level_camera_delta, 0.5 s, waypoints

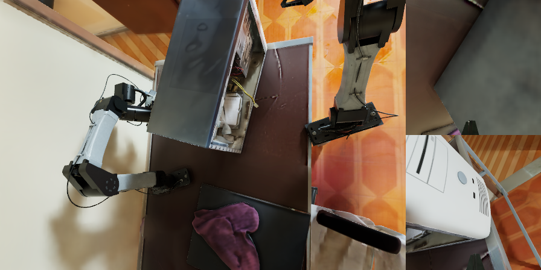R -9 680 511, -87 49 -5, 27 56 78, 0. L -436 690 172, 65 76 -1, 71 -60 38, 0. Camera 842, -40 91 13, 91 40 0

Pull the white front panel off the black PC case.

R449520510511482532500 L529528510491501471500
